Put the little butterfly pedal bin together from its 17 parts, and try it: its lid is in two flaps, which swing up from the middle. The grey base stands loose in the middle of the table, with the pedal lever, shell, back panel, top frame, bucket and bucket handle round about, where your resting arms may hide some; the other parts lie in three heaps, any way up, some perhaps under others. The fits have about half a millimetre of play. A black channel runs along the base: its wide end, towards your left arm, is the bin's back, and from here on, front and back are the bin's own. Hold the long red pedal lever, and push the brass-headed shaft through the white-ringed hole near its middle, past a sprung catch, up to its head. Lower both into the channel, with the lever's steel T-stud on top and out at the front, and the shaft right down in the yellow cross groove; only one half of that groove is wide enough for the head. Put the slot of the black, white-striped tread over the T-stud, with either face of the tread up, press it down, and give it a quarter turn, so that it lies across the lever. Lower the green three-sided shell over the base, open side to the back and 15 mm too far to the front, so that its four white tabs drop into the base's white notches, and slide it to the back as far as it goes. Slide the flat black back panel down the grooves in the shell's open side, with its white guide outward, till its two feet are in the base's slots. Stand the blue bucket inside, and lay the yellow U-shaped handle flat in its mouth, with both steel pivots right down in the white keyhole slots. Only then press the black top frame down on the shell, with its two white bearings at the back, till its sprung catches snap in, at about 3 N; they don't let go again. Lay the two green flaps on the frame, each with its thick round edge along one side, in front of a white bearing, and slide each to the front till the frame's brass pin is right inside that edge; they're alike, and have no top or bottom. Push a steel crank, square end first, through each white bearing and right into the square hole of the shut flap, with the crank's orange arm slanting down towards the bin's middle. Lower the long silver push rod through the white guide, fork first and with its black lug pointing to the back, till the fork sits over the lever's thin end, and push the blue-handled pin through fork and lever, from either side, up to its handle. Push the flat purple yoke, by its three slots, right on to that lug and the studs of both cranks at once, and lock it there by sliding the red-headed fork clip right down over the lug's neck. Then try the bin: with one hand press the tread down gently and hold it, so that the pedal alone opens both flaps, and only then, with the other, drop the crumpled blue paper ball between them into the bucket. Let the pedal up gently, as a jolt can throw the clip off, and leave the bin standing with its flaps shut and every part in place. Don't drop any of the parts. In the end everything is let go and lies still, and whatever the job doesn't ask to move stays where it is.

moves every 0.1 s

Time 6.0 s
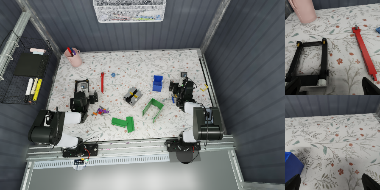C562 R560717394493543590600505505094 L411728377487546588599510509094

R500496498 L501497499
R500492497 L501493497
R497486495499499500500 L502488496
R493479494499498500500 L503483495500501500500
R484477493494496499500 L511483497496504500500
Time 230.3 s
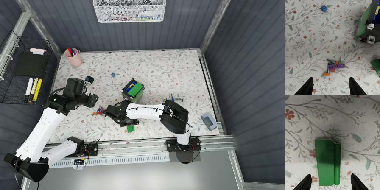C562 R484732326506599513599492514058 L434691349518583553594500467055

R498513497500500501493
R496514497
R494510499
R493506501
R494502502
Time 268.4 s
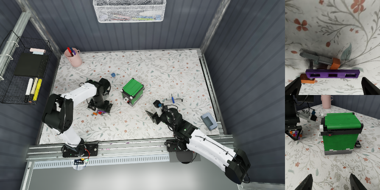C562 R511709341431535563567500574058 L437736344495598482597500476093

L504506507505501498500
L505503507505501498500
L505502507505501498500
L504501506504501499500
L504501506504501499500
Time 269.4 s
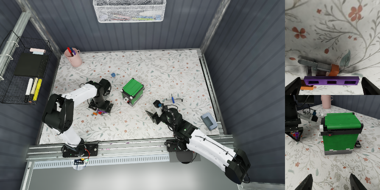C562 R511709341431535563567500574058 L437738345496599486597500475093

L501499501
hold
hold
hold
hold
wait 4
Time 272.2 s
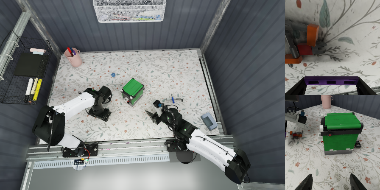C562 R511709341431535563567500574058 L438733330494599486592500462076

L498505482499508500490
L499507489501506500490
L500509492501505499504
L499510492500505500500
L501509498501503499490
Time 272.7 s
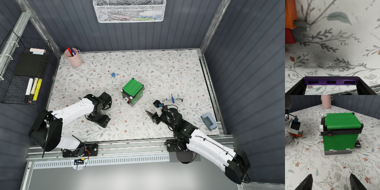C562 R511709341431535563567500574058 L437736323492599485590501455076

L502509502
L502510503501502499504
L502510503
L502511503
L502511502500501500490
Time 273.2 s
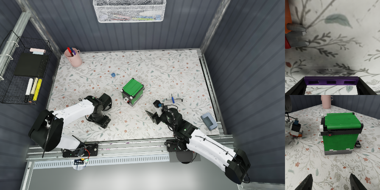C562 R511709341431535563567500574058 L437738323493599487589500455076

L501509502
L501506502499501500504
L501505502
L500505501499501501490
L500504501
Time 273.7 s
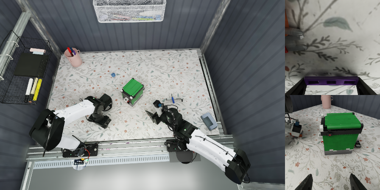C562 R511709341431535563567500574058 L437739323493599487589500455076

L500503500499501501504
hold
L500501501500501500490
hold
L500500500500500500515
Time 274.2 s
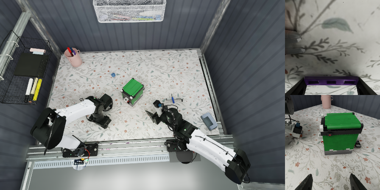C562 R511709341431535563567500574058 L437740323493599486589500454077

L500500500500500500515
L500499500500500500511
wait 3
L500491501
L500483501
L499477504502498498500
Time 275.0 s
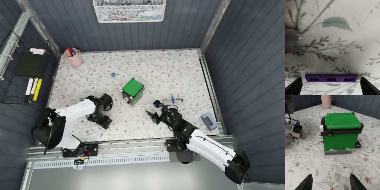C562 R511709341431535563567500574058 L437739324492599486589500454089

L497474507505497495500
L492479510509497491500
L488485514512496489500
L485491515515496487484
L486495516517497487484
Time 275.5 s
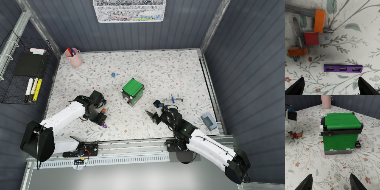C562 R511709341431535563567500574058 L432732328502600501591499459078

L489495519520498487475
L491493523522499487484
L491493524523500489482
L492493523522500490490
L496493520519501492495
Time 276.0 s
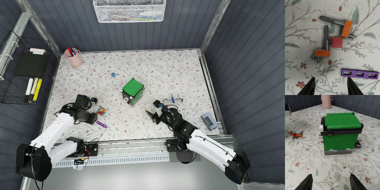C562 R511709341431535563567500574058 L425732332511596525593499464049

L498493519516502494500
L499493518515502495500
L499493516513501495500
L501497514511501495500
L504500513508502496500
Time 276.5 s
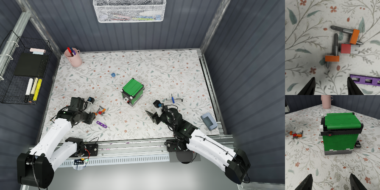C562 R511709341431535563567500574058 L422731335512592536593501464049

L505503511507502496500
L505502511506501496500
L505500510505501496500
L505497510505501497500
L505496509505501497500
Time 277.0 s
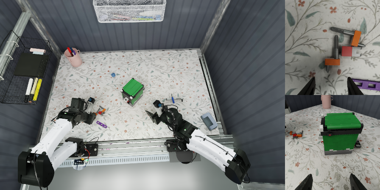C562 R511709341431535563567500574058 L422733336513592537593502464049

L505496508505501497500
L504496507504501497500
L504496506504500497500
L504497505503500497500
L503497504503500498500
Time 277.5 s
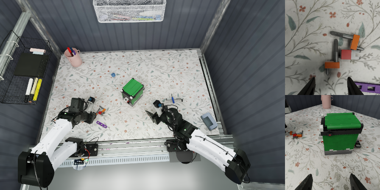C562 R511709341431535563567500574058 L423733338515591540593501463049

L502498503
hold
hold
hold
hold
L501504500
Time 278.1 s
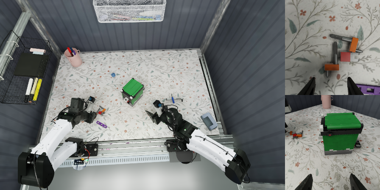C562 R511709341431535563567500574058 L423732338515590542593501463049

L502508501499500499500
L502511502
L502512504
L502508504
L502506505
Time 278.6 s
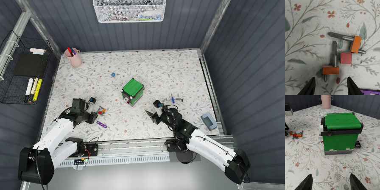C562 R511709341431535563567500574058 L424736339516590540593500463049

L502506505
L502508504
L502507502
L502506503
L501506503
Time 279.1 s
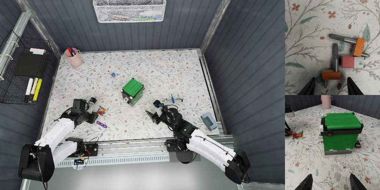C562 R511709341431535563567500574058 L424738340516590541593500463049

L501505502
L501504501
L501501501
hold
L501502500
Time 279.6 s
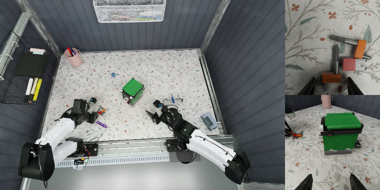C562 R511709341431535563567500574058 L424739340516589542593500463049

L501502500
hold
hold
hold
hold
hold
